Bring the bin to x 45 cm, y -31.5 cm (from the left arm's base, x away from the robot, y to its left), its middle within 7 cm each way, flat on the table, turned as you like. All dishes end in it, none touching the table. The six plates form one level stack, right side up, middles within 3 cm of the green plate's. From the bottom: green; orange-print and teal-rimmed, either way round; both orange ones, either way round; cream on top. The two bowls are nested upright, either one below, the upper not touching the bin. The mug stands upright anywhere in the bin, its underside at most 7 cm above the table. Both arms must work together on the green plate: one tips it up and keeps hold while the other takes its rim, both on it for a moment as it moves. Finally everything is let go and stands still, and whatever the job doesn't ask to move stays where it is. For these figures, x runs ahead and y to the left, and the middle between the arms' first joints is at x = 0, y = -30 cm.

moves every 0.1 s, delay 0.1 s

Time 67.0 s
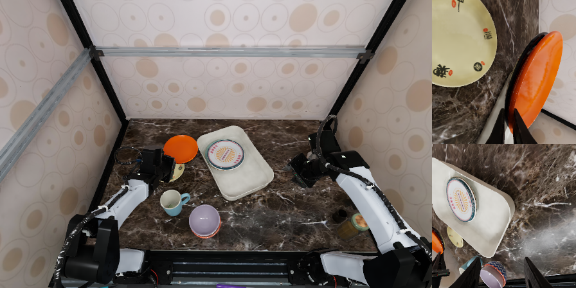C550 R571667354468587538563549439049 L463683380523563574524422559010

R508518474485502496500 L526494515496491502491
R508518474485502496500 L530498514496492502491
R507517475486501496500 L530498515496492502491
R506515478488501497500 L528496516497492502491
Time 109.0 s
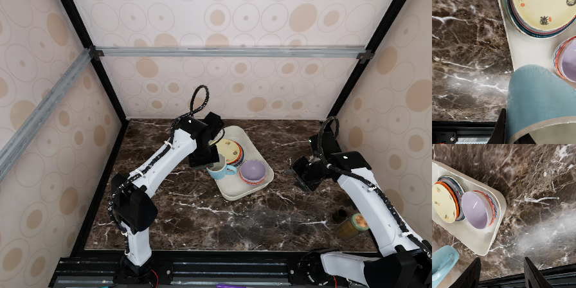C550 R573668350471590534563544436049 L500668362512598515598486513008

R498507498496500501500 L521509515501521505493
R498506498497499501500 L516519512499518506493
R498506498497499501500 L514530508497516507493
R498506498497499501500 L512530508496514507493
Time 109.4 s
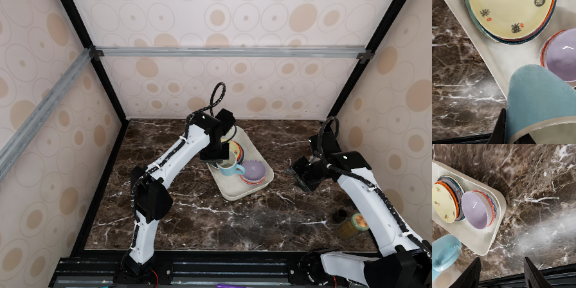C550 R573668350471590534563544436049 L508670368513598515599488494008

R498506498497499501500 L509539506495511507493
R498506498497499501500 L504543503494507507493
R498506498497500501500 L501533501495505505493
R499505498 L500540500494503506493
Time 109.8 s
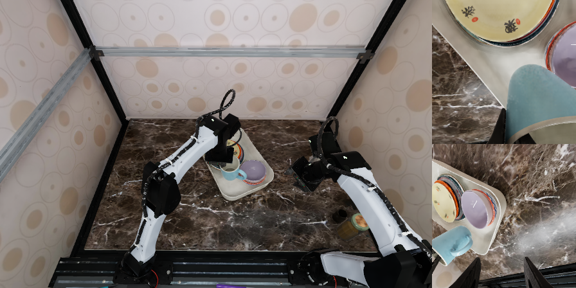C550 R572668350471590533563544436049 L511679370509599510599493485008

R499503499 L498548499492503507493
R500502499 L497543498493502507493
L496538496494502506493
L496530496496502505493
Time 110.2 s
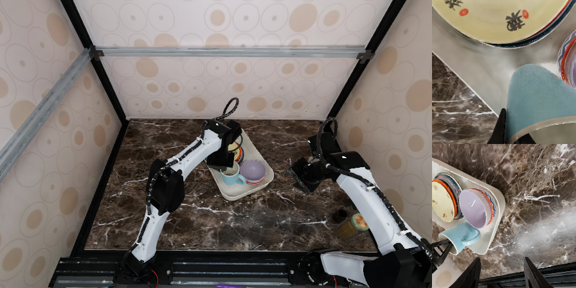C550 R572669349470590532563544436049 L512690371504600504599496484008

L495526496497502504493
L495527496497502504493
L493529494496502505493
L492529492495502506493
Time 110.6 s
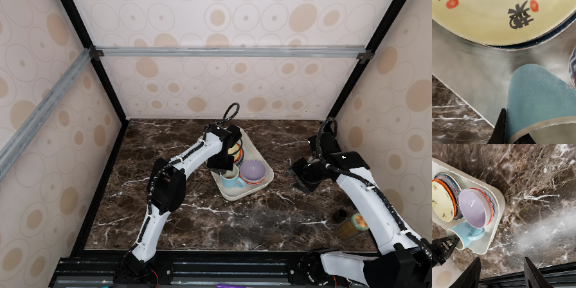C550 R572669349470590532563544436049 L512694370503600503599497484008

L492524493496502506493
L493519494496502505493
L494513493496502505516
L494509491495502506516
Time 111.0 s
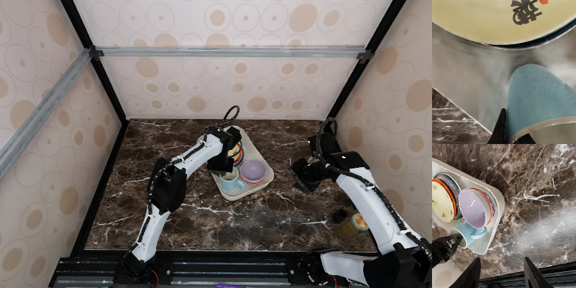C550 R572670349470590532563543435049 L511697370503600502599498484009

L494505490495502506513
L494502490494502506500
L493488490496502505500
L493474492498501504500
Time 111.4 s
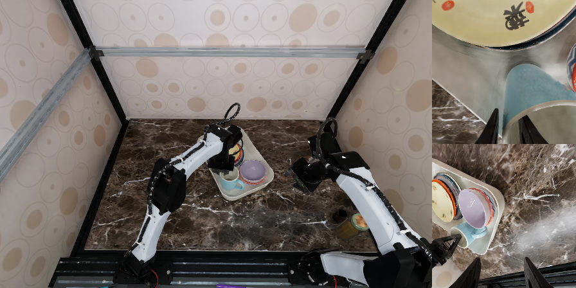C550 R572670349470590532562543435049 L512693371504600504598497483023

L481468501501497502500
L469466509503494500500
L457476511502491501500
L449479515502488501500
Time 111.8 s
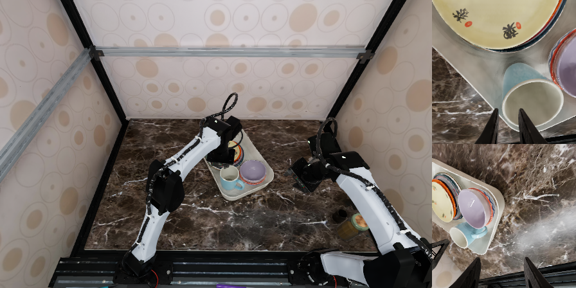C550 R572670349470590531562543435049 L511683373507599508599494485023

L449483516503488501500
L464493507501492502500
L466497506500493502500
L464498509500492502500
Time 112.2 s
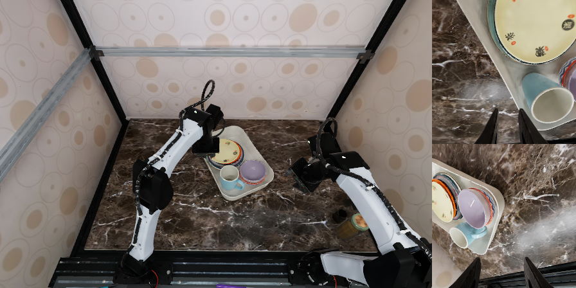C550 R572670349470590531562543435049 L498676380509599514600491498023

L460497513501491502500
L463497510501492502500
L469495508502493501500
L475495506502495501500
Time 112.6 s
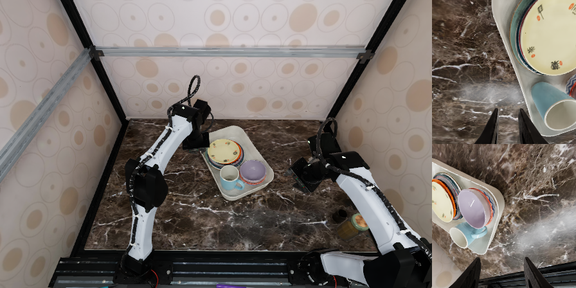C550 R572670349470590531562543435049 L488674385508598517599490507023

L477497505501495501500
L477499505500495502500
L480500504500496502500
L484499503500497502500
